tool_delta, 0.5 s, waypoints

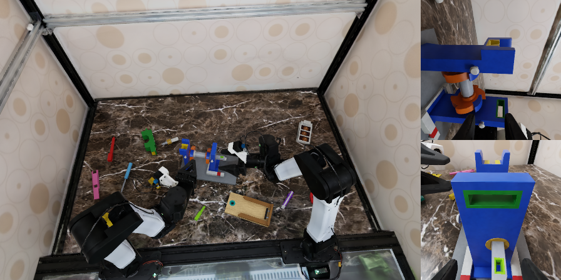R 49 847 453, -95 25 16, 16 0 99, 62. L -65 797 402, 25 12 96, 4 -99 12, 31. Camera 927, 0 84 54, 100 0 0

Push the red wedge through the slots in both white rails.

R500500500500500500500 L593464486536491565501
